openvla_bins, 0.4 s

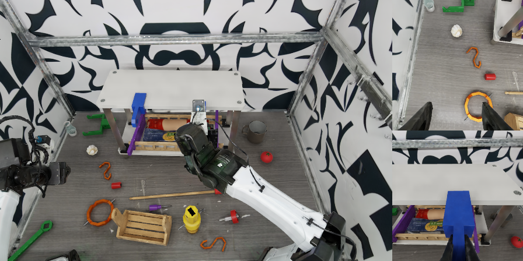R 10 -23 698, 3 -56 83, 100 1 -3, 12. L -448 133 752, -6 8 100, 100 -8 6, 61. Camera 889, -1 -63 -77

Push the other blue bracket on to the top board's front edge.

129 126 131 128 127 130 0 128 128 128 128 128 128 165
